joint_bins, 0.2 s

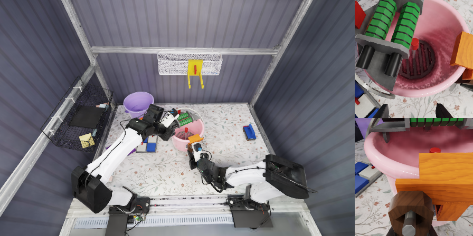R joints 68 85 25 37 40 15, 239 -19 137, 87 39 -29, 41 -91 -1, 27. L joints -31 78 74 -47 12 13, 303 94 251, 44 -48 -75, -74 -68 0, 49. Camera -141 71 878, 64 -2 -76, -2 -100 1

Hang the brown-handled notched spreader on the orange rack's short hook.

128 128 128 128 128 128 0 128 128 128 128 128 128 137
